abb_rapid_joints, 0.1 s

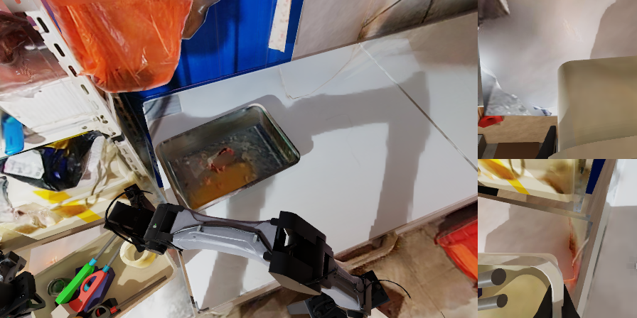R joints 55 127 109 -43 13 37, 346 191 89, 44 24 -86, 26 -96 -13, 6. L joints 43 120 103 -86 1 30, 256 469 89, -16 -16 -97, 24 -96 12, 6. Camera 68 47 796, 47 -18 -86, -36 -93 0
T_ROB_R: MoveAbsJ [54.6,127.1,109.0,-43.3,13.2,37.2], vmax, fine, tool0;
T_ROB_R: g_MoveTo 5.7;
T_ROB_L: MoveAbsJ [42.9,120.0,103.3,-85.9,1.2,29.6], vmax, fine, tool0;
T_ROB_L: g_MoveTo 5.9;

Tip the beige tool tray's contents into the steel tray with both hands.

T_ROB_R: MoveAbsJ [56.4,116.6,100.9,-40.7,17.3,42.5], vmax, fine, tool0;
T_ROB_R: g_MoveTo 0.0;
T_ROB_L: MoveAbsJ [41.6,112.7,99.4,-91.8,1.8,31.8], vmax, fine, tool0;
T_ROB_L: g_MoveTo 0.0;
